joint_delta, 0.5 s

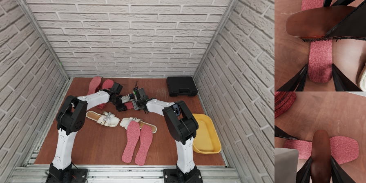R joints 30 118 74 -7 4 6, 451 -63 42, 56 25 -79, 39 -92 -2, 43. L joints -27 130 94 -31 14 42, 441 32 17, 22 -40 -89, -94 -32 -9, 57. Camera -52 -57 802, 63 -1 -78, 0 -100 1

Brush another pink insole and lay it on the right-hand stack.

R506511498512517506486 L500500500500500500489
